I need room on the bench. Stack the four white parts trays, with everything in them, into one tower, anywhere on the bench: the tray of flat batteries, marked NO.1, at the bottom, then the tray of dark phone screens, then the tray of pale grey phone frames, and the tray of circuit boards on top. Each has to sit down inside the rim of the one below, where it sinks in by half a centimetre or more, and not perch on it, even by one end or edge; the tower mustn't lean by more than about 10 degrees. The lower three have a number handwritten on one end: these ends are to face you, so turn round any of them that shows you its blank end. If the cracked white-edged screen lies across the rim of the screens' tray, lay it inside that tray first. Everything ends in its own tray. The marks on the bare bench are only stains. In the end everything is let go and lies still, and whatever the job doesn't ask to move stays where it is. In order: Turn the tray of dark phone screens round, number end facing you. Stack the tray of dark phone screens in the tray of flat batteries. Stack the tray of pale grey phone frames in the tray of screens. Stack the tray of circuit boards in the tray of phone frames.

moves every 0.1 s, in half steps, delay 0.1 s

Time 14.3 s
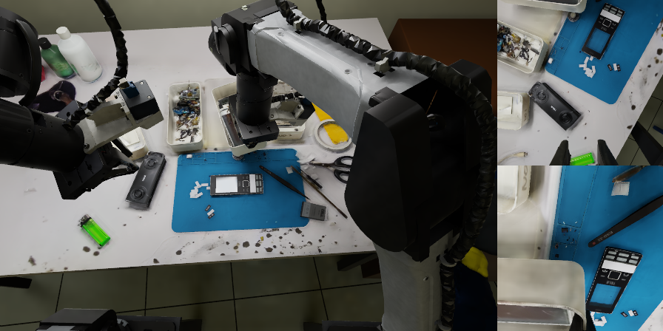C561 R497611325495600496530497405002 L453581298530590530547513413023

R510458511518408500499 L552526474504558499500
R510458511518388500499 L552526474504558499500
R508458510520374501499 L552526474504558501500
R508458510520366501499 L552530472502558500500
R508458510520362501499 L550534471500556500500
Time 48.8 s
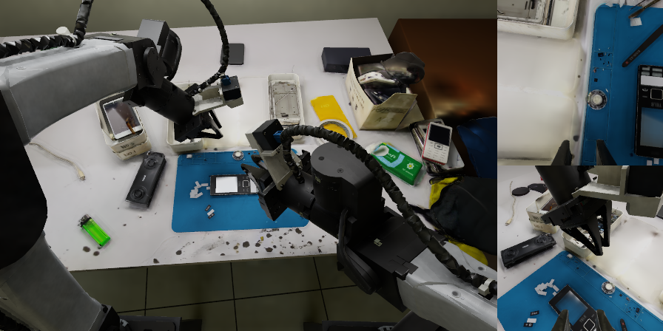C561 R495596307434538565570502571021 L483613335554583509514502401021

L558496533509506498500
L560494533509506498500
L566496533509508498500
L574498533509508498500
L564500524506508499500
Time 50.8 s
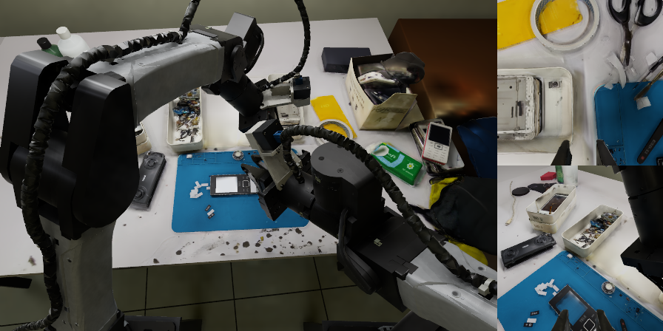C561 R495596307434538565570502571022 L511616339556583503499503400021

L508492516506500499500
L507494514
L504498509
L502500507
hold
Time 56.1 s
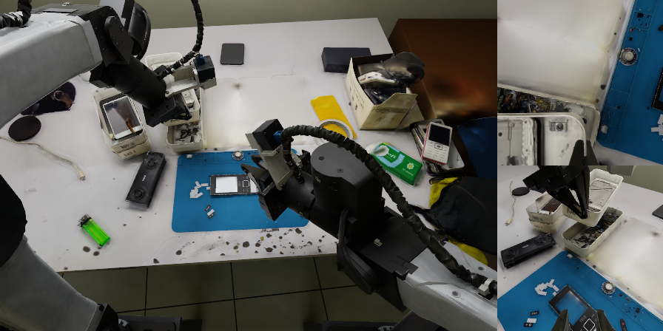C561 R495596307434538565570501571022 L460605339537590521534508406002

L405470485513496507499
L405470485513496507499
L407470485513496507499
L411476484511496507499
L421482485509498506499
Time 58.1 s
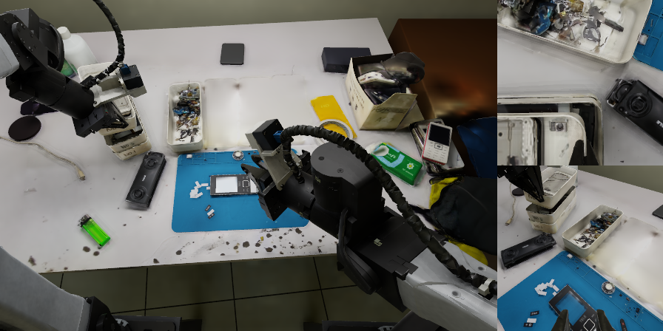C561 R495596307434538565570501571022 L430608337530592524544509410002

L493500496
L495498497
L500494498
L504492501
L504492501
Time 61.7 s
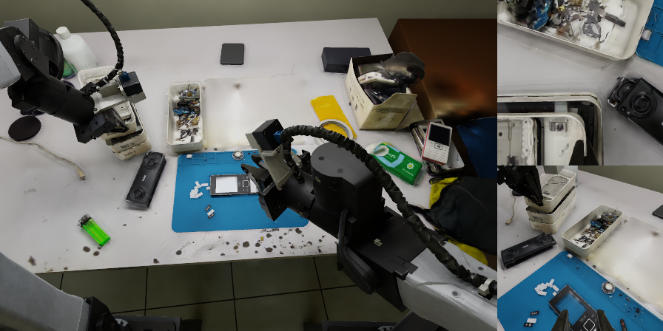C561 R495596307434538565570501571022 L430611336531592526544511411002

L513512482490498500499
L513512482490500500499
L510512484490500500499
L510512484490500500499
L510512484490500500499
L510512484490500500499
L508512485490500500499
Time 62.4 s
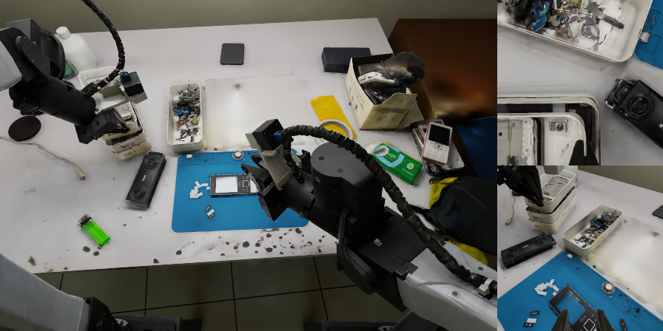C561 R495596307434538565570501571022 L430611336531592526544510411002

L506512485492500500499
L503512486492498500499
L503510486492498500499
L501510486492498500499
L501510486492500498499
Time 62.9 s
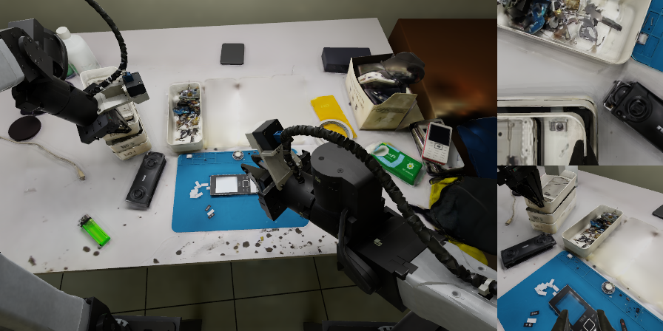C561 R495596307434538565570501571022 L431611336530592525544510411002

L501510488492500498499
L501510488492500498499
L501510488492500498499
L501510488492500498499
L501508488492500498499
L501508488494500499499
L500508490494498499499
L500508490494498499499
L500508490494498499499
L500508490
L502508492
L502508492
L501506494
L499506496
L499504496
L499504496
L501504496
L501504496
L500504498
L499504498
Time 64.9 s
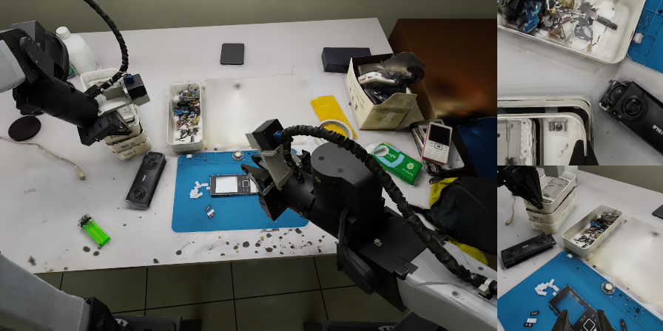C561 R495596307434538565570501571022 L432612334531592524544508411002

hold
L496500507
L497498512
L498498510
L497498512506502499499
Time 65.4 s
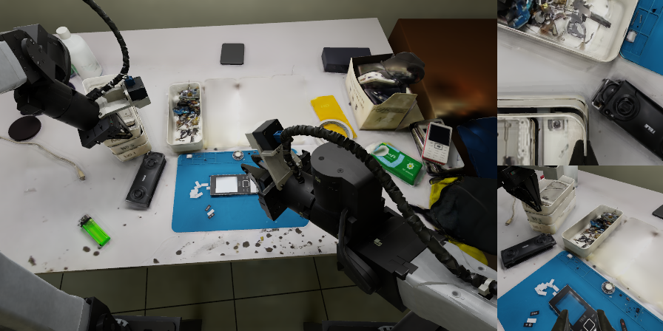C561 R495596307434538565570501571022 L432612333532593521545505411002

L497500512509502496499
L499500514510504492499
L501502515511504490499
L503502515514504487499
L503504515514504483499
L504506515514504483499
L504508517514504483499
L506510518515504481499
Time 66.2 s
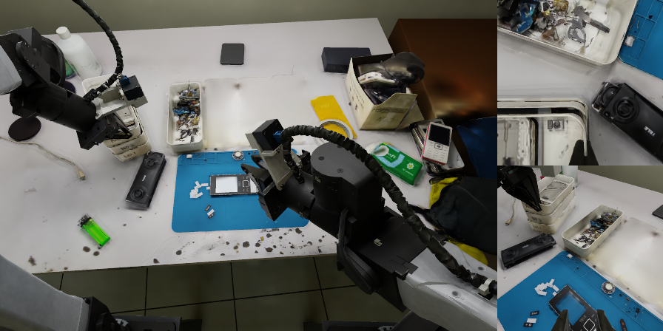C561 R495596307434538565570501571022 L432612333537590523545505411002

L509512521515502479499
L509512521514502483499
L508512518511502488499
L506512518510504492499
L504512517510504494499
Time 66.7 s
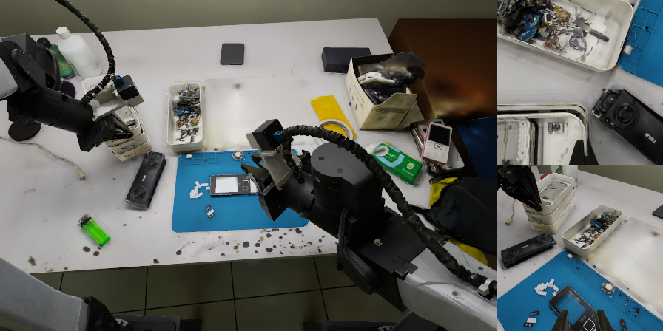C561 R495596307434538565570501571022 L432612333543587526546504411002

L504512515510504494499
L504512517510504494499
L504512517509504496499
L504512515509504496499
L504512515509504496499
L504512515509504496499
L504512515509504496499
L504512515507504496499
L504512515509504496499
L504508515507504498499
L507506512504504499499
L507502512503506503499
L506500510501506504499
L504498507499506506499
L507494506498506508499
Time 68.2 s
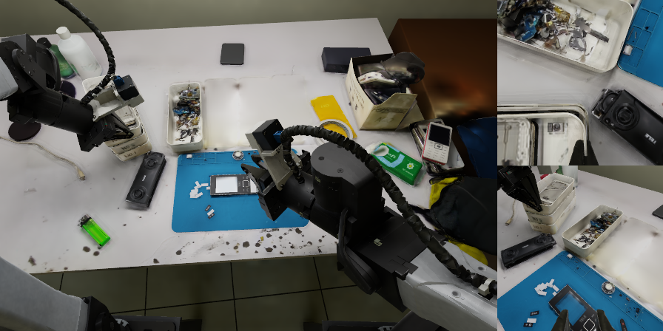C561 R495596307434538565570501571022 L433612333542587526545504411002

L507490504498506508499
L507486504498506508499
L507486504499506504499
L507486504501506504499
L507486504502506500499
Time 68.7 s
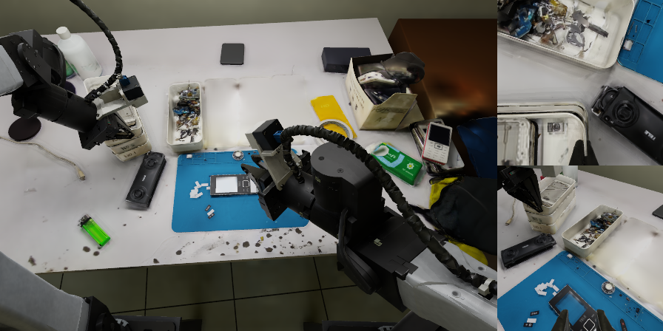C561 R495596307434538565570501571022 L433613333539589523544503410002

L507486504502506500499
L507486504502506500499
L507486504504506501499
L507488504504504499499
L507488504504504499499
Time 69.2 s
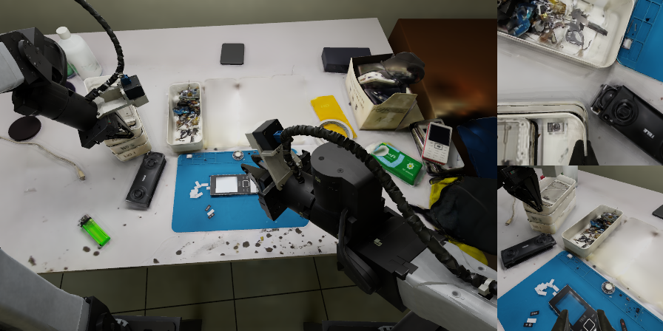C561 R495596307434538565570501571022 L433613333538590521544503410002

L507488504505504497499
L505490503505504497499
L505490505507502498499
L504490507507502498499
L504490507507502498499
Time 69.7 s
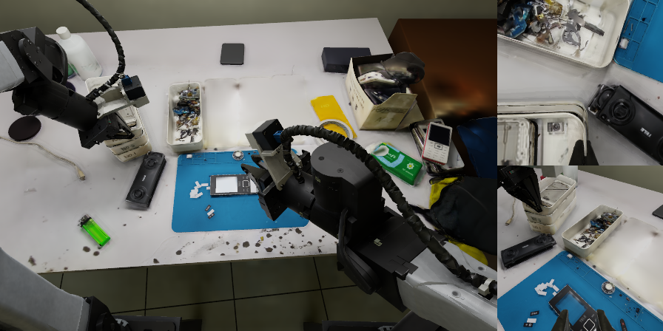C561 R495596307434538565570501571022 L433612333538590520543502410002

L504490507507502498499
L504490507507500498499
L502492507507500498499
L502492507
L502492507
L501492506
L500494508
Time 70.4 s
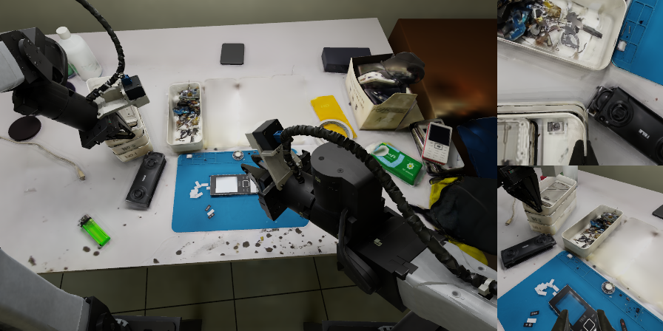C561 R495596307434538565570501571022 L434612332539590520543502410002

L498494510
L496494509
L496494509
L495494511506500501499
L495492511508500502499
L497490514510500500499
L497488514513500499499
L496488516514500493499
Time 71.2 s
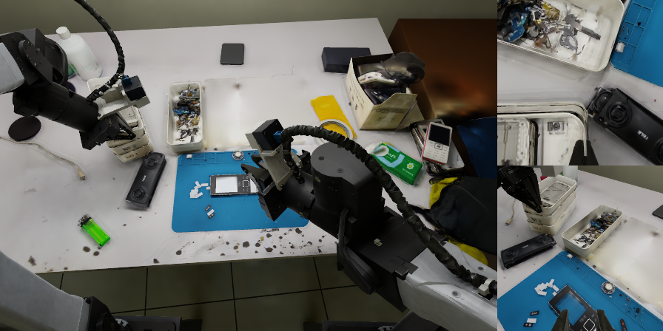C561 R495596307434538565570501571022 L434612332540589521543502410002

L496490516515500487499
L496490517518500484499
L494492517519502482499
L494496517519502480499
L496498517517504480499
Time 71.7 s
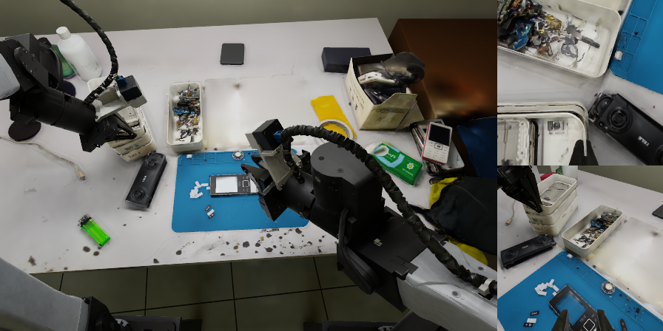C561 R495596307434538565570501571022 L435611332546585525543503410002

L498502518516502483499
L498506516514502487499
L496510516511502490499
L486516513507500496499
L483516512
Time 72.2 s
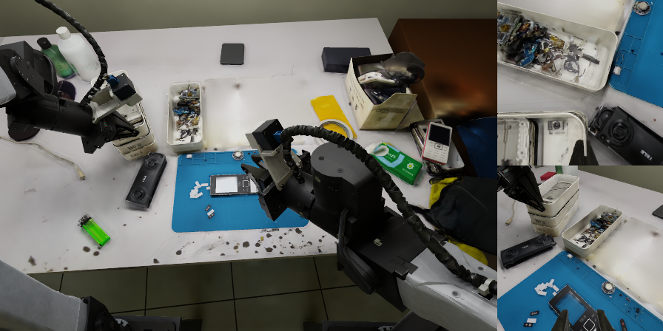C561 R495596307434538565570501571022 L437610333556578530543504410002

L481518512
L481518512
L481520512
L481518512
L481518512
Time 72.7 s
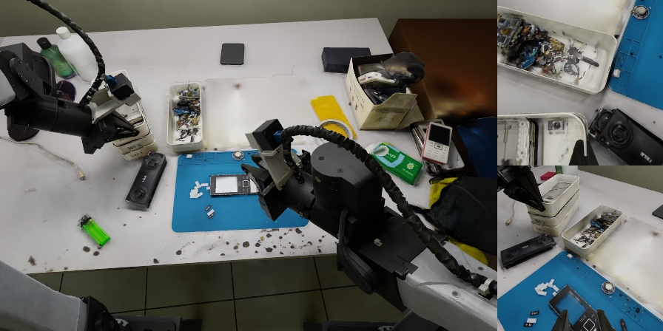C561 R495596307434538565570501571022 L436611334556577531543505410002

L486516507
L488516505
L489516503
L489516503499498506499
L489516503499498506499
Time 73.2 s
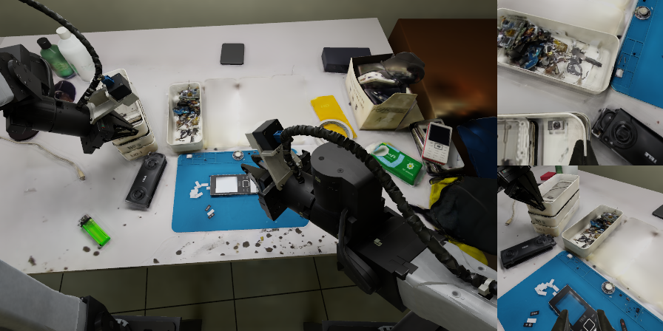C561 R495596307434538565570501571022 L435612335557576533542508409002

L494506499495496503499
L498500489492496500499
L500500490492496500499
L500500490492496500499
L500500490492496500499
L500500490492496500499
L500500490492496500499
L500500490492496500499
L502498490492496498499
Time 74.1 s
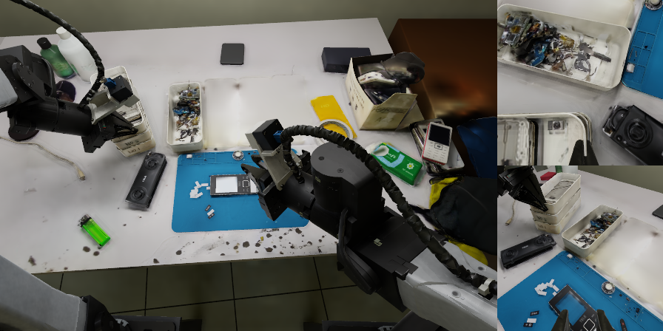C561 R495596307434538565570501571022 L435612336556576534542510410002

L502500490494498499499
L502500490494498499499
L502502490
L502502490
L502502490
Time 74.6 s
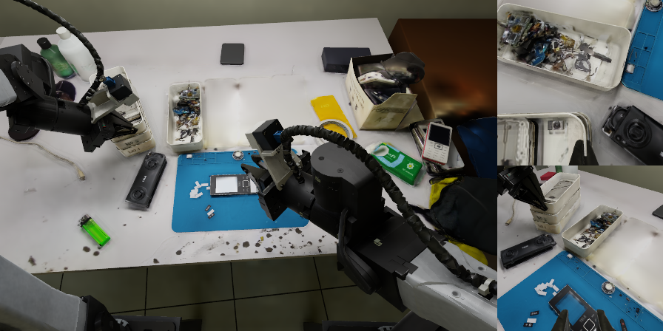C561 R495596307434538565570501571022 L434612336555576533542509410002

L503502488
L501502488
L503502488498500500499
L503502488
L503500497508504500499
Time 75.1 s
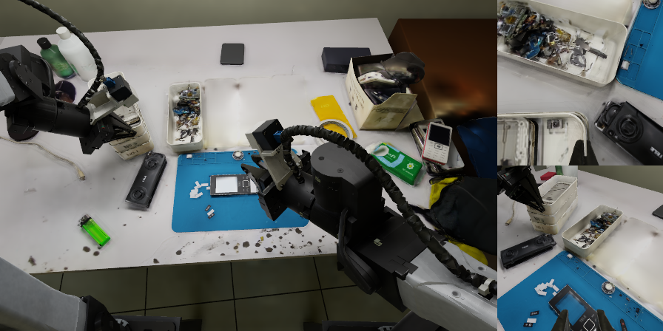C561 R495596307434538565570501571022 L434612334554578531544505411002

L502500499508504500499
L502500500508506500499
L501500502508506500499
L501500504508506500499
L501500504508506500499
L501500502508506500499
L503500505508506500499
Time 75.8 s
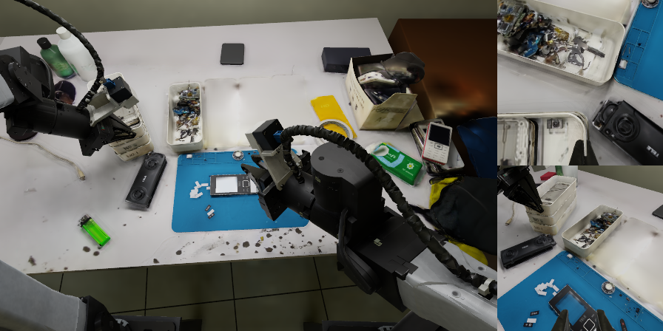C561 R495596307434538565570501571022 L434612333554578531545505411002

L503500505508506500499
L502500507506504499499
L502500507506504499499
L502500507506504499499
L502498507506504501499
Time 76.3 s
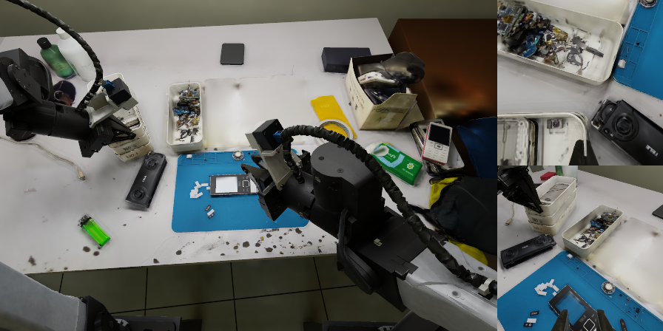C561 R495596307434538565570501571022 L434613333554578532544506411002

L502498507
L502498507
L497498512
L492498515
L488496522
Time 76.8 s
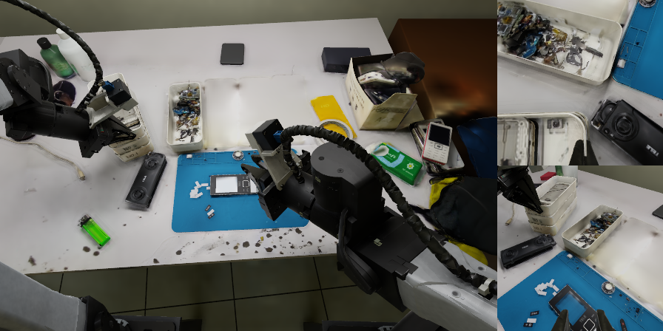C561 R495596307434538565570501571022 L434613333555577532544506410002

L487496528
L487504528
L488512526
L488510524
L488510524
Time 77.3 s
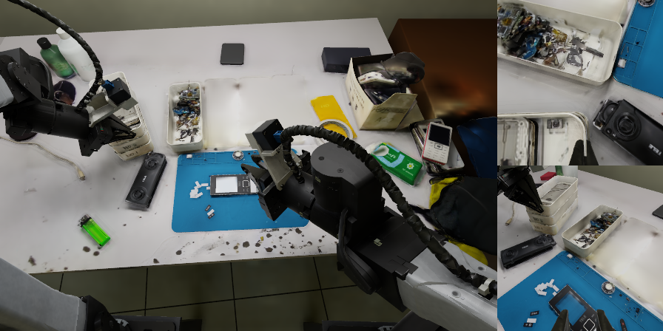C561 R495596307434538565570501571022 L434613333555577531542506409002

L488510522
L488510522
L488504522504496501499
L489498520504496499499
L489498518502496499521
L489498520502496500521
L489496518504496501515
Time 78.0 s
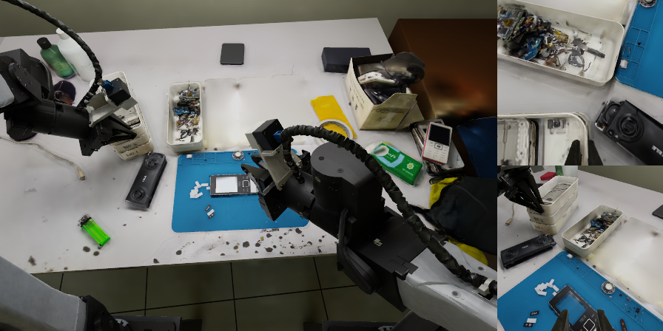C561 R495596307434538565570501571022 L434614334557576531542506409021

L490490516
L490490514
L491490512
L491484510
L490480508
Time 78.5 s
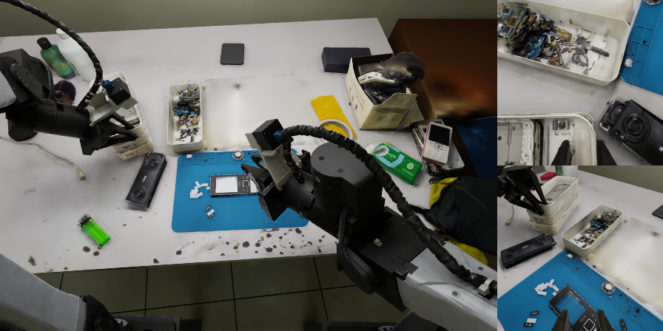C561 R495596307434538565570501571022 L433613336555577532542508410021

L487464503
L486452497
L485434494500500500500
L487424493
L510426492503510505500
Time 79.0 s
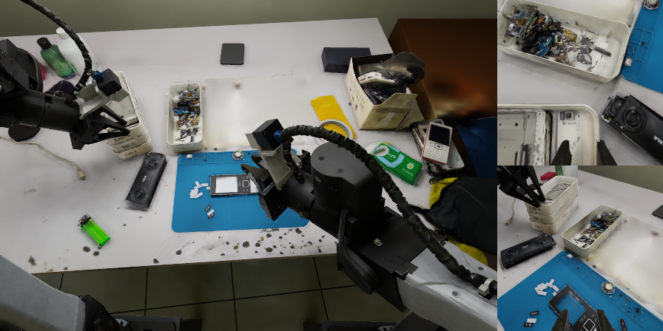C561 R495596307434538565570501571022 L431608335555577531543506410021

L531434489502518509500
L565450485497526512500
L591462481494532515500
L587472480495530513500
L583482479494530515500
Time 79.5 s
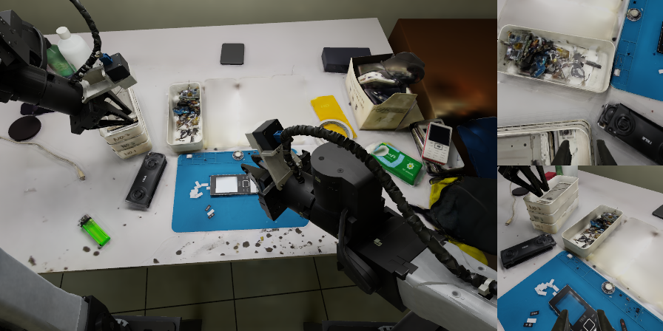C561 R495596307434538565570501571022 L441602336554581522529507404021

L578488482496528516500
L561488486499522514500
L552510488497518512500
L538526489498514510500
L527530492496510507500
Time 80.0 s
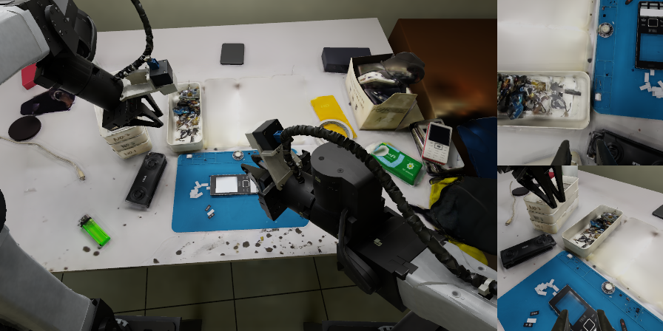C561 R495596307434538565570501571022 L452602335550586513514507401021

L516540492497506503500
L513542491
L511542490
L510534494
L511528497
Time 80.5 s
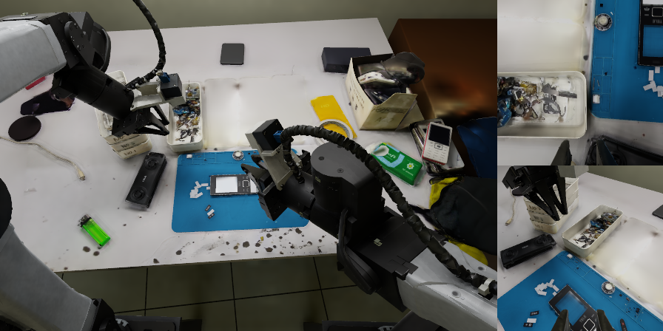C561 R495596307434538565570501571022 L453608334548587512512507401021

L511522497
L512522495
L510524492
L511526490
L511520490
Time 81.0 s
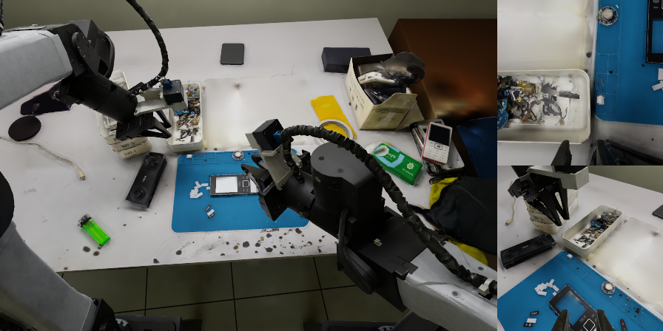C561 R495596307434538565570501571022 L453612335548587513512508401021

L511514490
L511508490
L511506490
L511506488
L511506488
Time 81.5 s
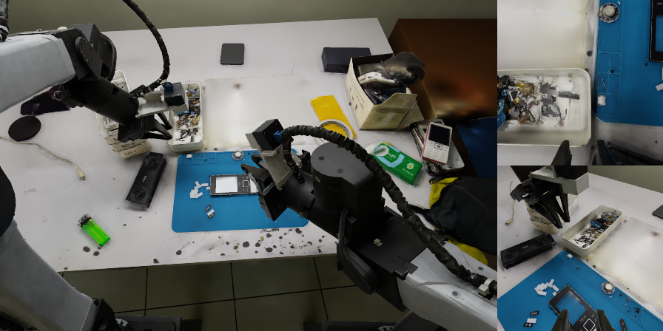C561 R495596307434538565570501571022 L453613335548587513512508401021

L511506490
L508502494
L505500497
hold
hold
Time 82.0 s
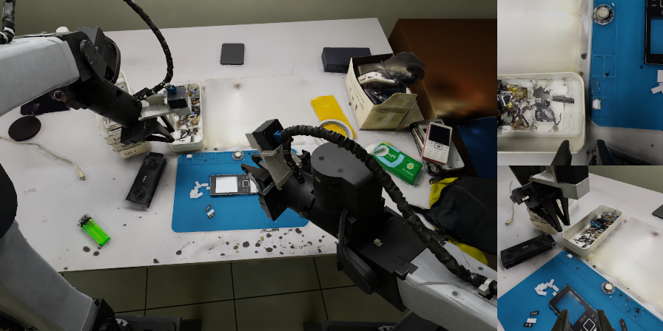C561 R495596307434538565570501571022 L454614334548587511511506401021

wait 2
L504512499498500500500
L511526498496500499500
L520544501
L528558505496500501500
L529558509
L527552515
L518538519504496501500
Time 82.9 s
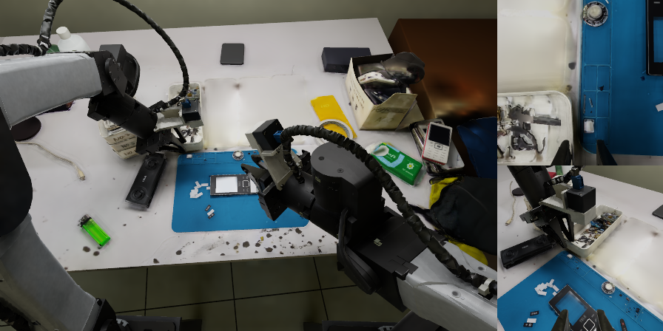C561 R495596307434538565570501571022 L460624332549587506509502400021

L514528520506494501500
L508516518506496501500
L504508515506496501500
L501504513
L498504510
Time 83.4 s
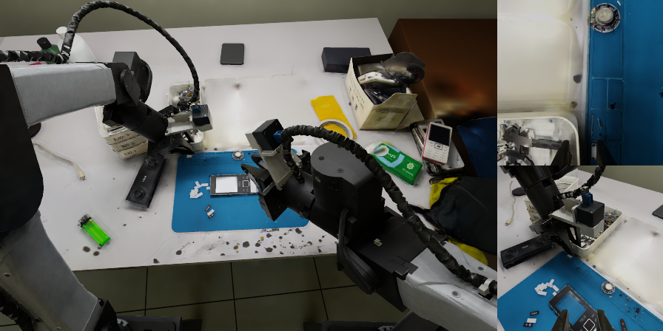C561 R495596307434538565570501571022 L462627334549587509509505401021

L497504505
L497504505
L497504503
L500504502
L500504502500500500479
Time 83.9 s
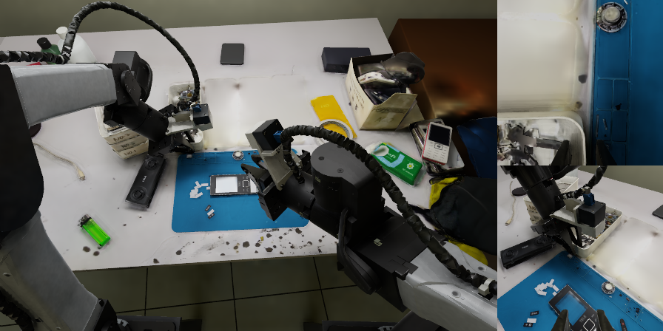C561 R495596307434538565570501571022 L462627335548587510510506401021

L500504500500500500479
L500496500500500500493
L500490498
L503472497
L503452497
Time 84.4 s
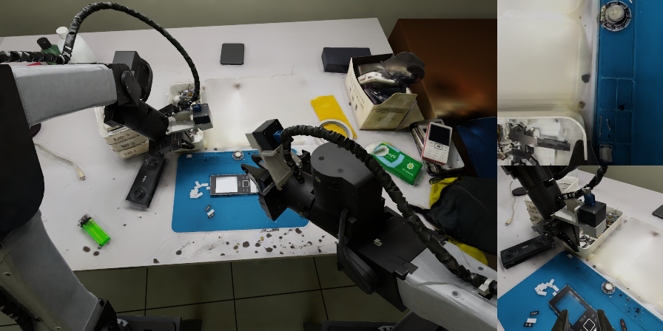C561 R495596307434538565570501571022 L462628335548587511511507401002

L505420497
L505390497
L506358501505496503499
L505332505511494505499
L496326507515488508499
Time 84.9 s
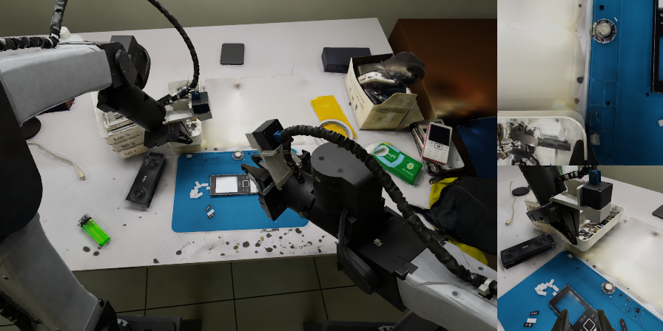C561 R495596307434538565570501571022 L462618335547588507512501401002

L485336503514484510499
L458372496509480513499
L435400495509478515499
L446430493507484512499
L428446499509482513499
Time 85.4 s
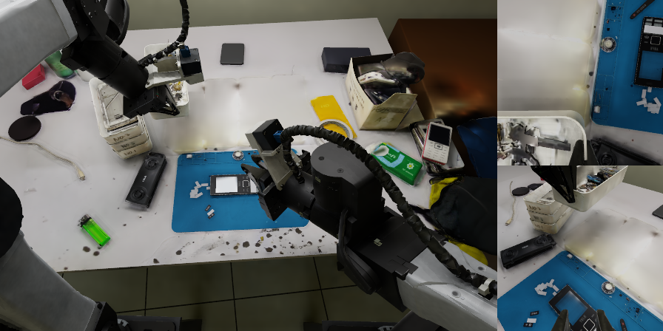C561 R495596307434538565570501571022 L457597335538591513522505403002

L418450507513484514499
L415448510518484513499
L406448514521484513499
L406450514523488516499
L419452513521490513499
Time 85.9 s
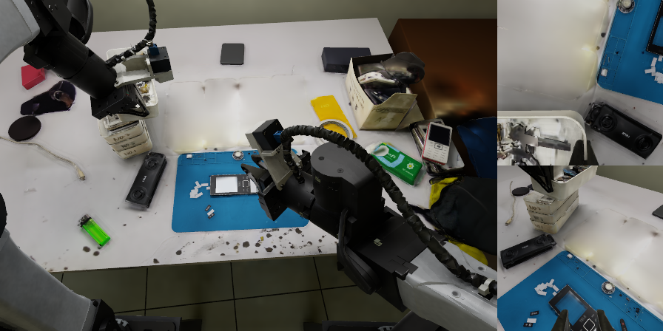C561 R495596307434538565570501571022 L442597335530594516534505406002

L429464513519494513499
L441472514518496511499
L449478514516498510499
L461488515515498508499
L474496514511500505499
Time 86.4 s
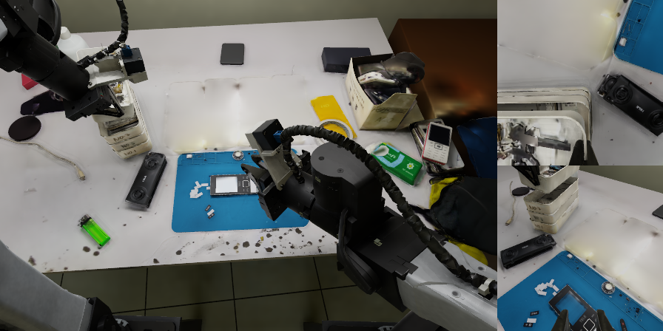C561 R495596307434538565570501571022 L432598336525595519539508408002

L483502512510502502499
L485504511508502502499
L485506513508502502499
L485502513508502502499
L486502513508502502499
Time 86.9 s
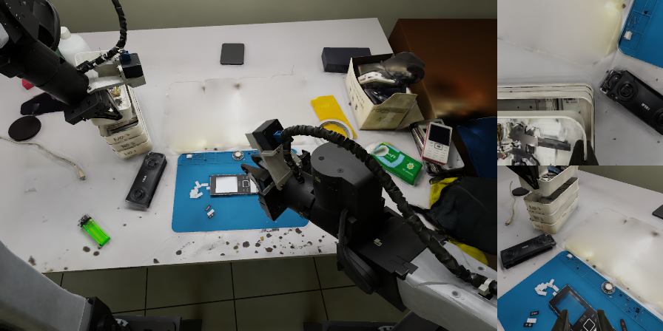C561 R495596307434538565570501571022 L431601336525595518539507408002

L487502511508502502499
L489502512508502502499
L489498512508502502499
L489494512508502502499
L489490512508502502499
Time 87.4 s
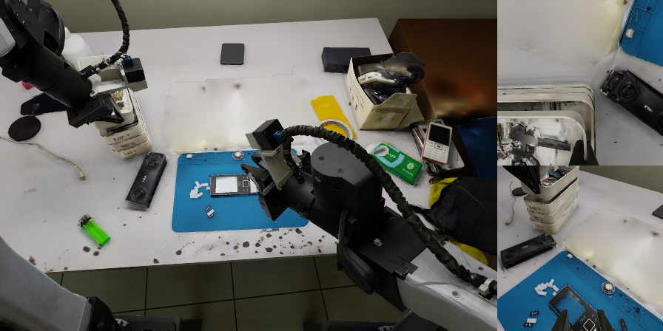C561 R495596307434538565570501571022 L431603336525595517539507408002

L487488511508502502499
L487488511510502502499
L487488509508502502499
L489488510508500500499
L494488509506500499499
L498488508506500499499
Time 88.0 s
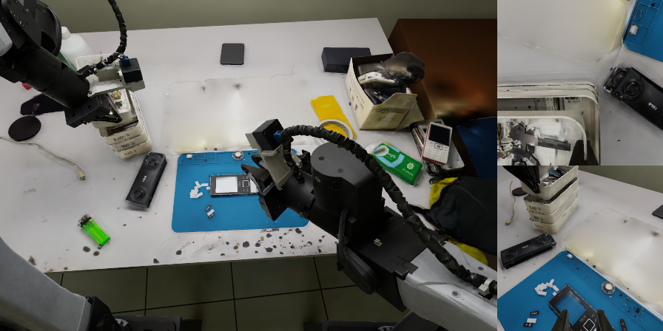C561 R495596307434538565570501571022 L429603336524595519539508408002

L502488507
L503490505
L503490503
L503490503
L504490501
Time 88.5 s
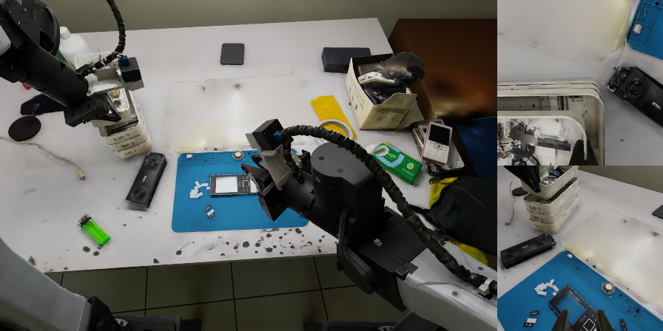C561 R495596307434538565570501571022 L429603337524595520538509408002

L504490501
L502490500
L502492500
L502492500
L500492502
L500494500
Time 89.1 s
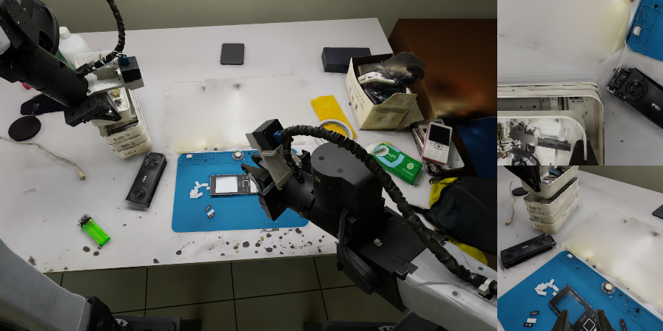C561 R495596307434538565570501571022 L429602337525595520538510408002

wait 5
L500506498
L501510496496500501499
L501514494
L501518494494500501499
L502520492494500501499
L502524490491500502499
L503524488491500502499
L505524487491498502499
L504524484491498502499
L504524483490498500499
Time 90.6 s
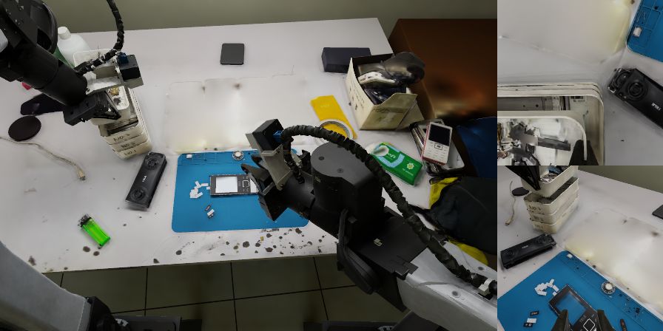C561 R495596307434538565570501571022 L429602337525595521539510408002

L506520483491500502499
L507518481491500502499
L509518480492500500499
L511516480492500500499
L511516482494500501499
